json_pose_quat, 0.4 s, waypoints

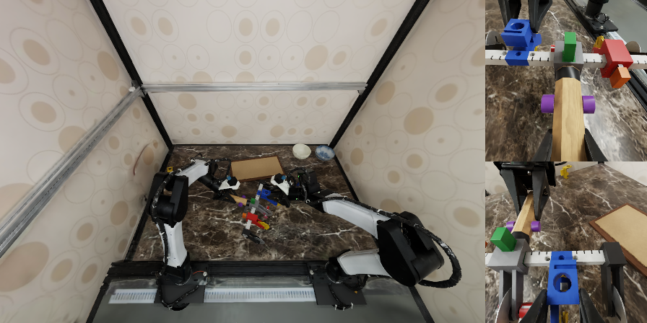R 291 -69 136, 25 83 -49, 93 -35 -12, 28. L 278 100 120, -36 -77 -53, -93 34 14, 28. Camera -55 64 799, 63 -1 -77, -1 -100 0
{"right": {"position": [0.291, -0.069, 0.136], "rotation": [0.326, -0.728, -0.467, -0.382], "gripper": 0.028}, "left": {"position": [0.278, 0.100, 0.120], "rotation": [0.430, 0.530, -0.696, 0.225], "gripper": 0.028}}

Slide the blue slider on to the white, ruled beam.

{"right": {"position": [0.291, -0.066, 0.134], "rotation": [0.330, -0.728, -0.468, -0.379], "gripper": 0.000}, "left": {"rotation": [0.429, 0.529, -0.696, 0.226], "gripper": 0.000}}
